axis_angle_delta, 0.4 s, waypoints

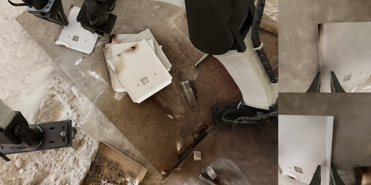R 327 113 16, 12 26 -96, -40 -87 -29, 17. L 380 229 16, -12 -29 -95, -40 -86 31, 17. Camera -10 2 516, 21 -1 -98, -12 -99 -1

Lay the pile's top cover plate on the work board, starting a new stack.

right position: -0.9 -1.4 2.2; rotation: -0.63 0.46 -0.63 1.1; gripper: 1.6
left position: 0.7 1.2 2.3; rotation: 0.91 0.01 -0.43 1.5; gripper: 1.6
